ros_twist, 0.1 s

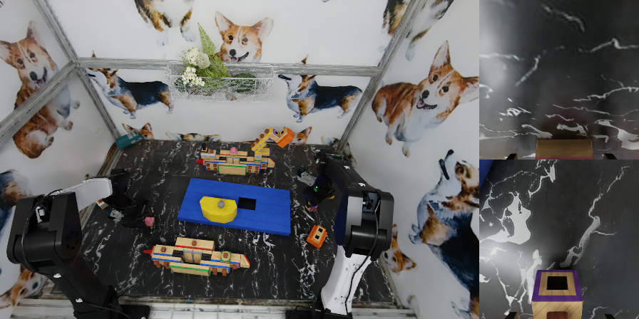R 386 -351 56, 0 0 -100, 49 -87 0, 52. L 304 298 19, 0 -32 -95, 100 0 0, 53. Camera -49 -51 803, 65 0 -76, 2 -100 2

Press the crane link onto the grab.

right_twist: {linear: {x: 0.001, y: 0.001, z: -0.022}, angular: {x: 0.00, y: 0.00, z: 0.00}}
right_gripper: {position: 0.051}
left_twist: {linear: {x: -0.005, y: 0.000, z: 0.001}, angular: {x: 0.00, y: 0.00, z: 0.00}}
left_gripper: {position: 0.053}
